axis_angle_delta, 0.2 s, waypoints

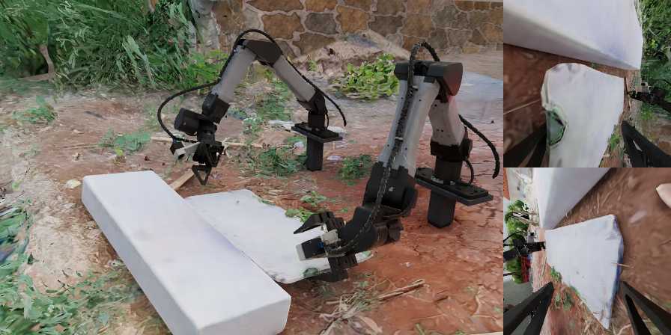R 473 -158 96, 25 77 -58, 14 -62 -77, 93. L 450 352 80, 50 -68 -53, -1 -62 79, 93. Camera 905 1028 550, -41 -85 -33, -90 44 0

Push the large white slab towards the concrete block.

right position: 0.0 0.0 0.0; rotation: 0.23 0.77 -0.60 0.1
left position: -1.3 -0.5 -1.7; rotation: -0.51 0.66 -0.55 3.7
